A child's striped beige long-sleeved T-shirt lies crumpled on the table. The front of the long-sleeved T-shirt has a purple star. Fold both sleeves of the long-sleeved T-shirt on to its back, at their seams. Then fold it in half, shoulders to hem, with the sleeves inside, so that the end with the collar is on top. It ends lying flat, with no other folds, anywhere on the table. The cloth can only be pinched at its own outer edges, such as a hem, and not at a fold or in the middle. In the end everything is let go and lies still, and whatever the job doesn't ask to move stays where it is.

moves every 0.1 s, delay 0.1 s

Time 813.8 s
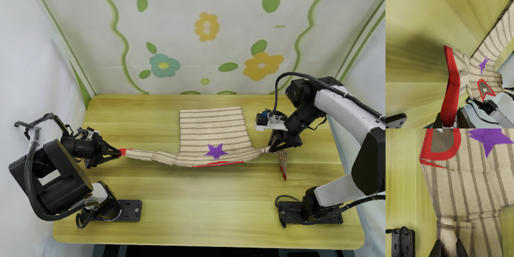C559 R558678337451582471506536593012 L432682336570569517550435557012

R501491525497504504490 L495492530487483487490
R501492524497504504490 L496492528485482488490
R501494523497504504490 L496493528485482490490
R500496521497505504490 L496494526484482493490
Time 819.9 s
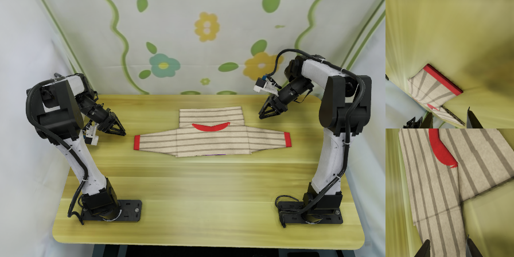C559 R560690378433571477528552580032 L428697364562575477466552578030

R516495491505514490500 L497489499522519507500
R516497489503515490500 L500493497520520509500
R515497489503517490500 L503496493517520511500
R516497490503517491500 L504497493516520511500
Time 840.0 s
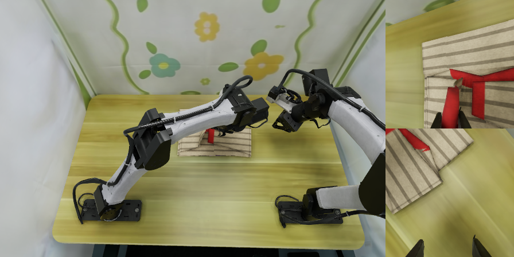C559 R569679364465589530565501576044 L512680367466577554590544494014

L510521503502499503515
L504513504500499500525
L501508504499499498517
L499499503498500494508
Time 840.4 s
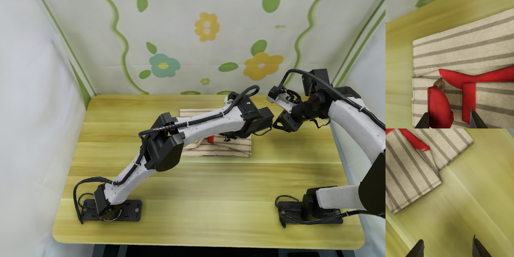C559 R569679364465589530565501576044 L515686366463575554588547494040

L498493501496501491500
L493476499495504486500
L491459501496505480500
L478455502496507479500
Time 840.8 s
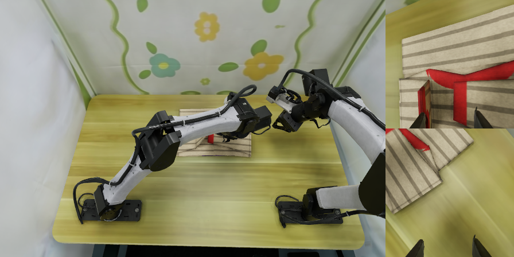C559 R569679364465589530565501576044 L516686366472580554592538492044

L467461501495509481500
L467477498494509488500
R499500500500499500495 L465488497494512491495
R497501500500498500495 L463495496494515491495
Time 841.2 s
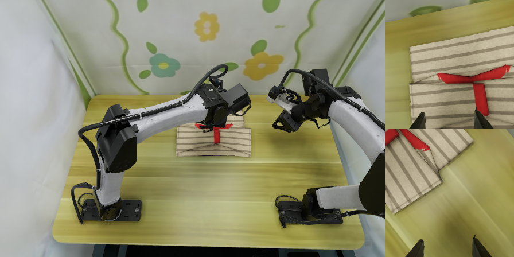C559 R569679364465589530565501576043 L507673368493584554598516487043

R497501501 L466497496494514494500
R493502502500494500500 L475496498495519496500
R488503503501490500500 L485502498496524497500
R484505504501487500500 L487510498495528499500
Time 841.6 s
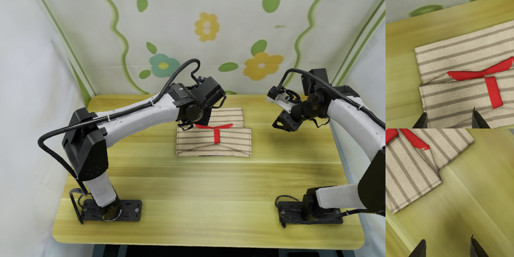C559 R569680364464589528564501577040 L498672368507586551596508474040

R480505504501484500500 L490511498496530500500
R479505505502483501494 L493510498497531500494
R479505504502482501494 L495509497497532500494
R478505504502482501495 L495508498497533499495
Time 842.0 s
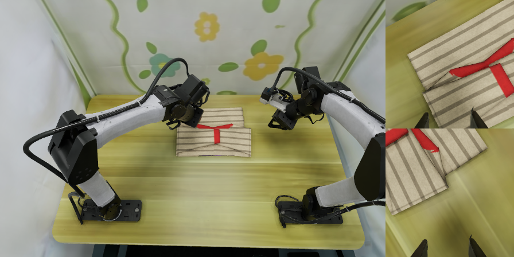C559 R565682366461590522554502584036 L494677369518588544587507451036

R477504505502482501500 L496508498498533499500
R478504504502482501500 L497508497498533498500
R478505503502482501500 L497507497499533497500
R478505502502482501500 L497507498499533497500
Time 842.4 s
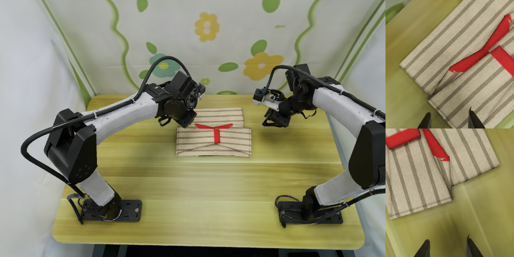C559 R560684368458589516540502592033 L491680371528589535570506429033

R478506501501481501500 L497508497499533497500
R479506501501481501494 L498511497498534497494
R479506501501482501494 L498515496497534498494
R478506500501482501500 L498515497497533498500
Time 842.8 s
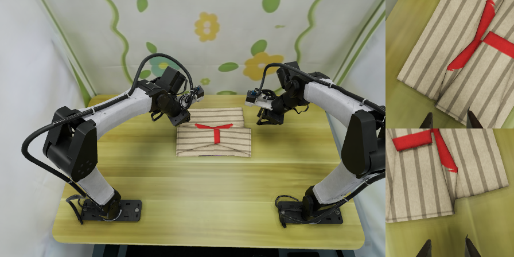C559 R555686370456589510524502597028 L489683371537590524547504412029

R478506500500482501500 L501509500499533496500
R479507500500482501500 L502502504500532494500
R481507500501483501500 L503500505501530494500
R484505498501486501500 L504499504502525493500
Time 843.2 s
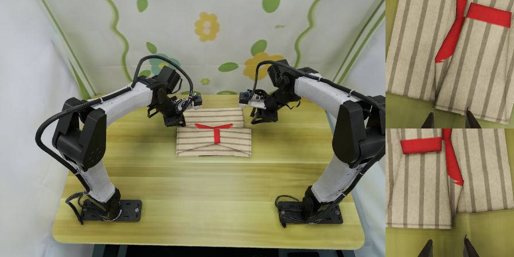C559 R550688372455589502509502600027 L486689371540591507520499402027

R485503497501488501500 L504498504502521493495
R486503498500489501500 L503498503501519494495
R486504498500489501500 L502499505500517494500
R487505497500491501500 L502499505500515494500
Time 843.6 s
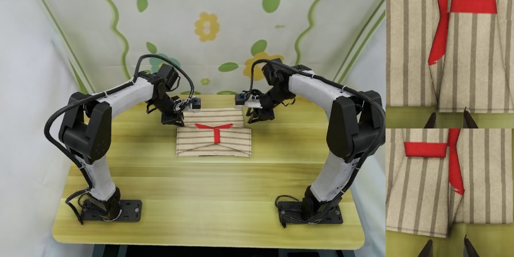C559 R547689373455589499499501600027 L485690371541591499501498400023

R488504496499491501500 L502498504501513494500
R488503496499492501500 L502497504501513494500
R490502497499493501500 L503496504500509494500
R492502495499495501500 L503496504500506494500
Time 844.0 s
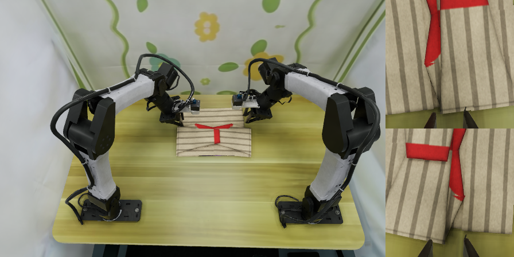C559 R545690374455589496492501600027 L485692372542591494489498401023

R493501495500496501500 L503495503500503494500
R494501495500497501500 L504494503500502495500
R494502494499497501500 L503495503499501495500
R494502494 L503495503499501495500
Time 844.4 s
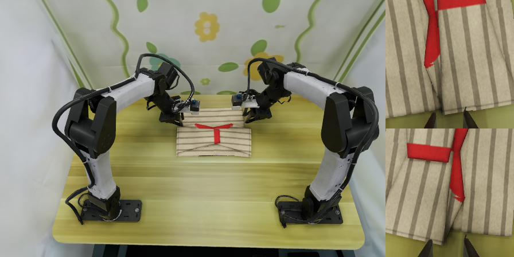C559 R544690374455589495491501600027 L485692372542590493485499401023

R495502494 L503496502499501496500
R497502496 L502498501
R499502497
R500502498
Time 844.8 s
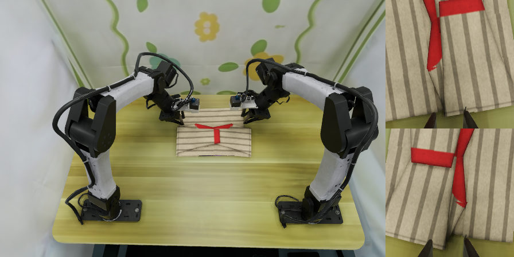C559 R543690373454589494488500599027 L486691373546589492485499401023

R501502498
R501502498
R500502498
R501502498
R501502498
R501502499
R501502499
R501502499
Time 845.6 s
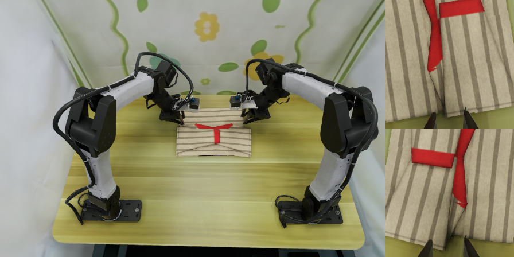C559 R543690373454589494488501599027 L486690373546588491484499401023

hold
hold
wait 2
R501504499500502501494 L500504500500499499500
R501507499500504502494 L501507501500498498500
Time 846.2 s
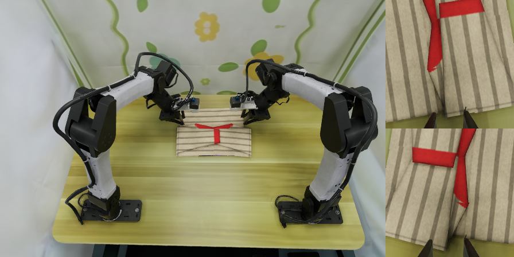C559 R543691372454589493488502599026 L486690373546588491484499401023

R502512499500507504500 L502515500499497497500
R502512501501509505500 L503521498498497496500
R502508500501509505500 L502524492495497497500
R503503503501508504500 L501522490495497498500
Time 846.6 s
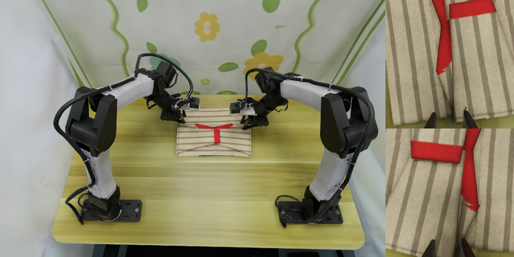C559 R543698370452587493491503600022 L487693375549587495486502401023

R502498506502507504500 L500519491496498498500
R502496508503506503500 L500517491496498498500
R502497507503505503500 L500517491496499499500
R502497507503505503500 L499515491496499499500
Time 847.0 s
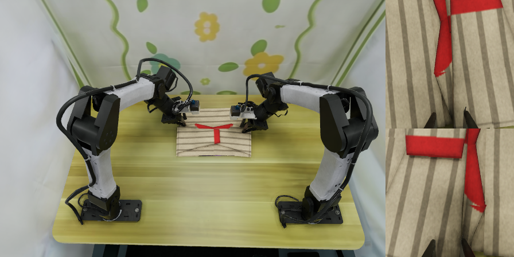C559 R543702369450586494494504600022 L487697375550586495487502401023

R503498507503504502500 L499515491496499499500
R503499507502504502500 L499516491496499499500
R502497508502504501500 L499514491496499500500
R502496507502504501500 L499511491496499500500
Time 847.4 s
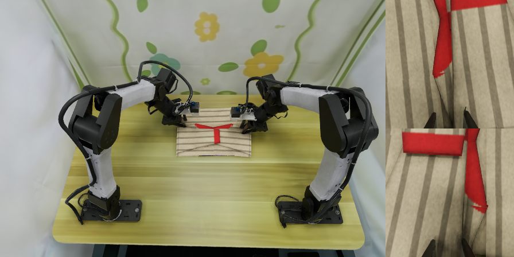C559 R543703369449586495495503600022 L487700375551586495488501401023

R502495507502504501500 L499508492497499500500
R503495507502503501500 L499507492497499499500
R502495507502503501500 L499507492497499500500
R502495508502503501500 L499507492497499500500
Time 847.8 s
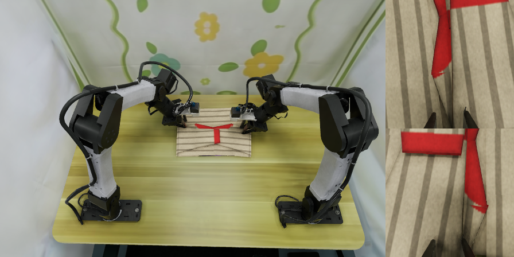C559 R543704369449586495496503600022 L487700375551586494488501401023

R502495507502503501500 L499505493498499500494
R501495505 L500503496499500499494
R500495503 L501501497
R500495502 L501499499
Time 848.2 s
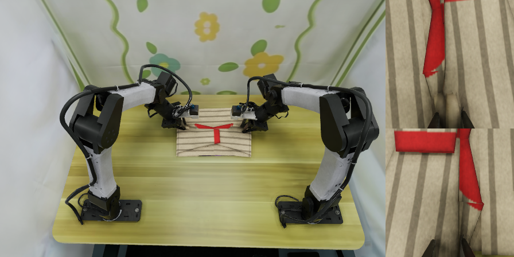C559 R543704370449586497499503600022 L487702373551586493489498401018

R500496502
R500496502
R500496502502499501479 L501498500500500500483
R500497501501499500479 L500498500500500500483
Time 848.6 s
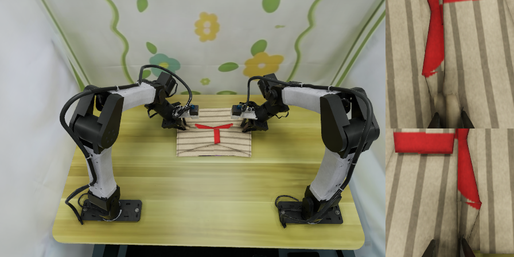C559 R544703371448586498499502600022 L487702373551586493489498401018

R499499500501499500489 L500498501500500500489
R499499500500499500489 L501498501500500500489
R499499500500499500489 L501498501500500500489
hold
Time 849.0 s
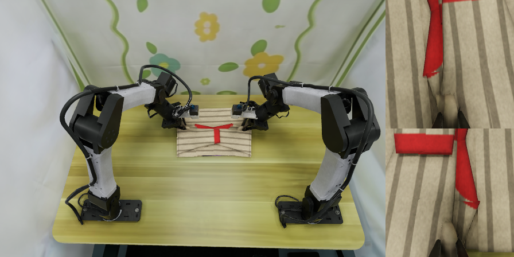C559 R544703371448585498499502600012 L487702373551586493489498401012

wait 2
L501498501
L501498502
L501498502
L501498502
L501498502
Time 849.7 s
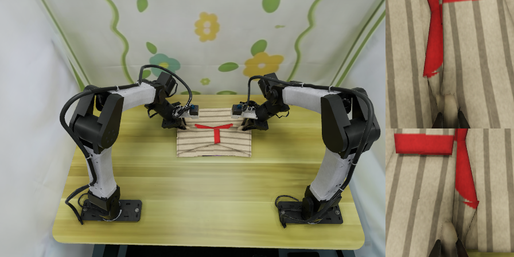C559 R544702371448585498499501600012 L487702373551586493489498401012

L501499502
hold
hold
hold
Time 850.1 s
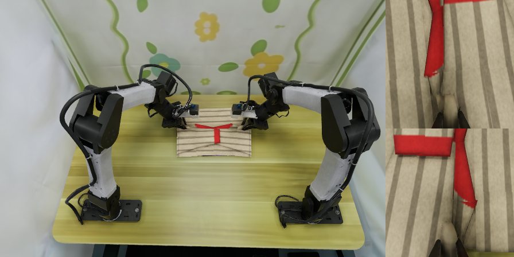C559 R543702371448585499499501600012 L487702373551586493489498401012

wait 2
L500501500500500500515
L500501500500500500515
L500501500500500500512
L500501500
L500501499
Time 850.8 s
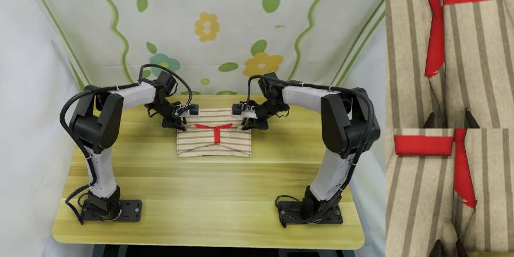C559 R543702371448585499499501600012 L487702373551586493489498401026

hold
L499492499
L499485500
L500484501501500500494
L502487503503500499494
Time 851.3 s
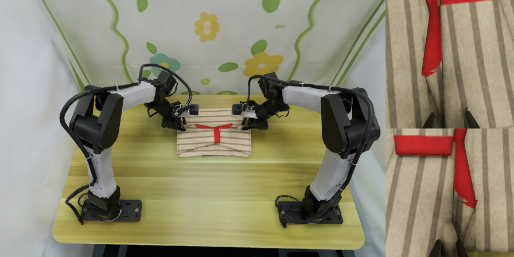C559 R543702371448585499499501600012 L487701372550586491489496401025

L501489503503500499500
L500490502
L500490502
L501490502
L501493502
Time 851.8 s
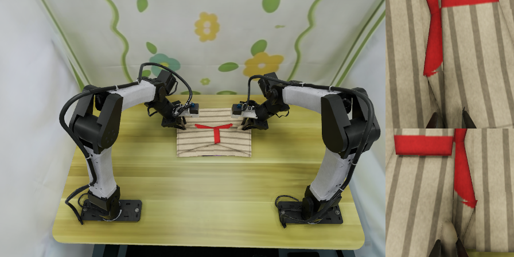C559 R543702371448585499499501600012 L487700373550586491489496401021

L500499502
L500505501
L500509500
L499511499
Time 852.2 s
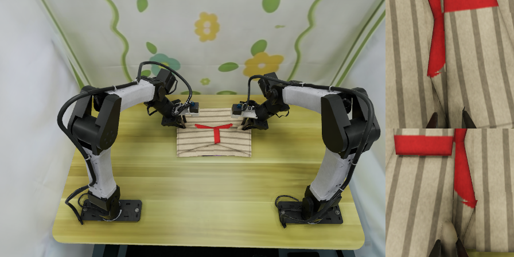C559 R543702371448585499499501600012 L487699374551586493489499401021

L498512497
L497512495
L497512494
L497512494
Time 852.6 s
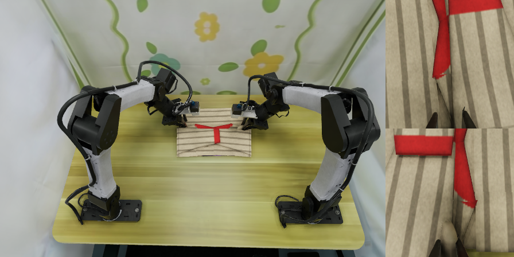C559 R543702371448585499499501600012 L488698375552585495489501401021

L497512494
L497512494
L497511494
L498509496
L498507498
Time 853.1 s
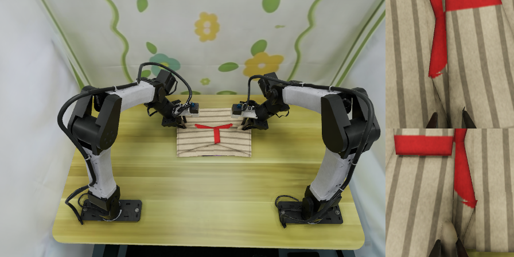C559 R543702371448585499499501600012 L487700374552585494489500401021

L499506498499500501480
L499505498499500501480
L499503499
L499502500
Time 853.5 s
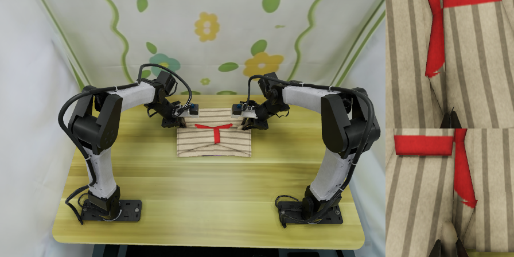C559 R543702371448585499499501600012 L487701373551586493489499401000

hold
hold
hold
hold
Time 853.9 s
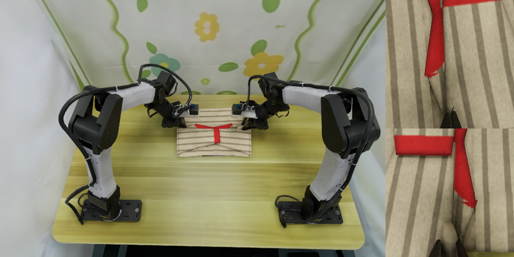C559 R543702371448585499499501600012 L487701373551586493489499401000

hold
hold
hold
hold
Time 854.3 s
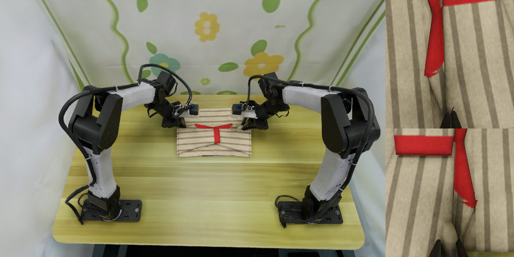C559 R543702371448585499499501600012 L487701373551586493489499401000

hold
hold
hold
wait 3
L500500500500500500522
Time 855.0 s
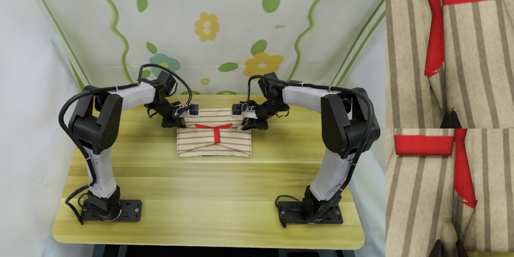C559 R543702371448585498499501600012 L487701373551586493489499401000

L500500500500500500522
L500500500500500500514
hold
hold
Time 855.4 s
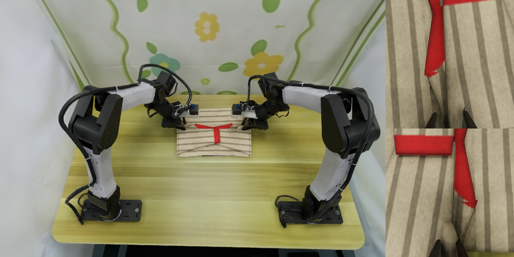C559 R543702371448585498499501600012 L487701373551586493489499401022

hold
L500500500
L500501498
hold
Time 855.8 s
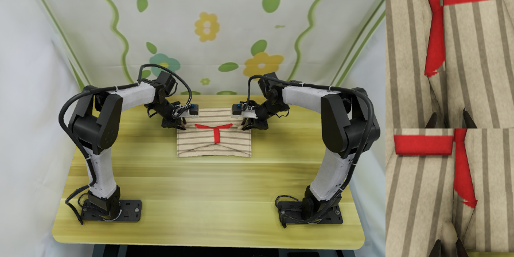C559 R543702371448585498499501600012 L487701373551586493489499401022

hold
hold
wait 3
L500498501500500500496
hold
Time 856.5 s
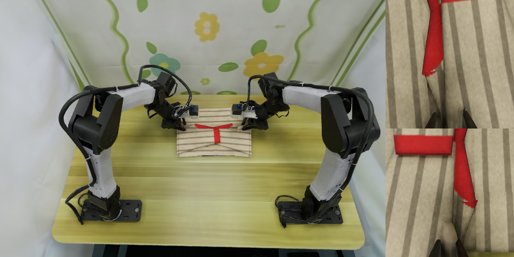C559 R543702371448585498499501600012 L486702373551586493489498401022

hold
L501498501
hold
hold
L500498501500500499482
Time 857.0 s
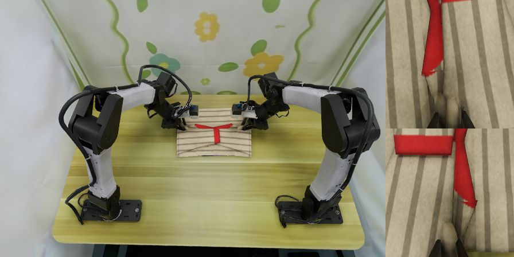C559 R543702371448585498499501600012 L486702373551586493489498401019

L500498501500500499482
L501498501500500499489
L502498500500501499489
L501499500500500499489
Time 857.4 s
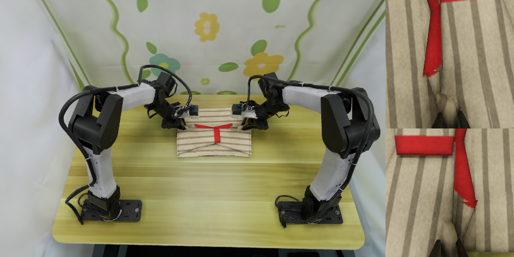C559 R543702371448585498499501600012 L486702373551586493489498401012

L502498501
L501498501
hold
L501499500
L502499501
L501499500
hold
R501498498502500498490 L500497499502501502490
R501496496503499496490 L500495497503502504490
R503491491506497491490 L497490493507503509490
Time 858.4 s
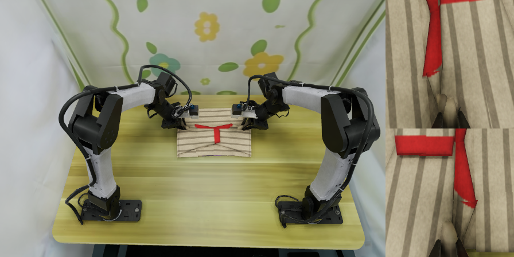C559 R543702371448585498499501600012 L487702372551586493489498401012

R503485487509496487490 L497484490511504513490
R504477484513496484490 L496476488515504515490
R507474483515498483490 L493475486516502517490
R510472479514504483490 L489474482515496517490
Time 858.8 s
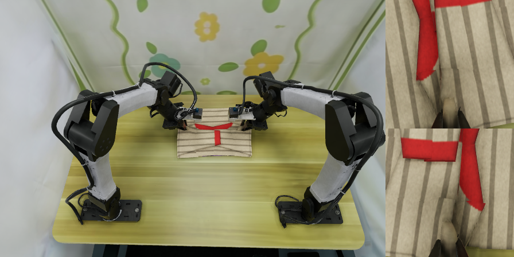C559 R542697368457590502493494600012 L488696369543590498483506402012

R511469478514510485490 L487474479514490516490
R511465479515515488490 L486470480514485512490
R511462480515519491490 L486467481515481509490
R512463483514521495490 L485467484514479506490
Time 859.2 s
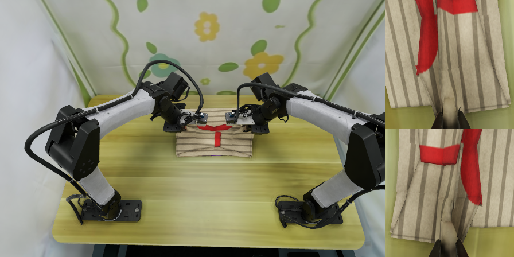C559 R542686361468593517495481598012 L488684362533593514487520403012

R513466486514522498490 L486469486513479504490
R513475490511519498490 L486478492510481503490
R512483492509516498490 L486487495508484503490
R511493497506512498490 L486497498505489503490
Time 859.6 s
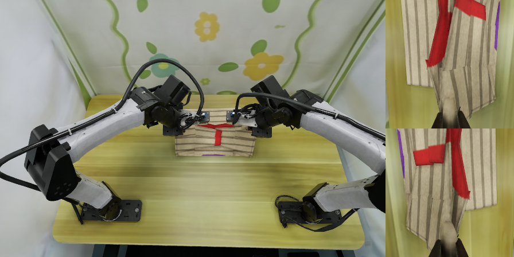C559 R542674356472590533510469594012 L488672357531590530502531405012

R511498499504508498490 L488502499504492504490
R510501499503506498490 L489505499502495504490
R509502498502504498490 L490506499502497504490
R508501498502503498490 L491505499502497504490
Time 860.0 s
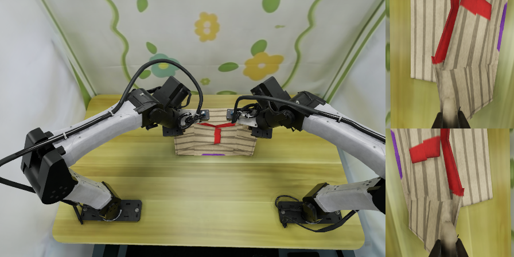C559 R542673356474589536516467593012 L487671357529590534507533406012

R508501498502503498490 L491505499502497504490
R506500499502502498490 L493503500502498503490
R504500499 L495502500
R502500499 L498501500
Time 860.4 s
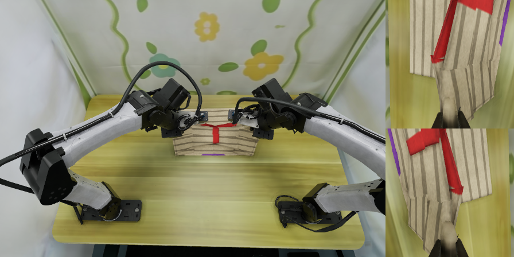C559 R544673355476589538517465592012 L485672357525590536508535407012

hold
hold
hold
hold
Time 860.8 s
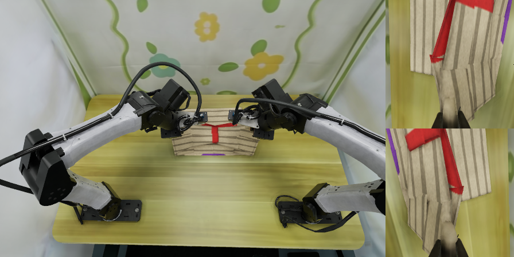C559 R545673355477589539517465592012 L485673357524590536508535407012

R499493500502500500490 L500492500501500499490
R498485500503500500490 L499484500503500499490
R495467502508499501490 L497466500507500499490
R492448506512499502490 L497450501511499498490
R489432507517499503490 L498434503516499497490
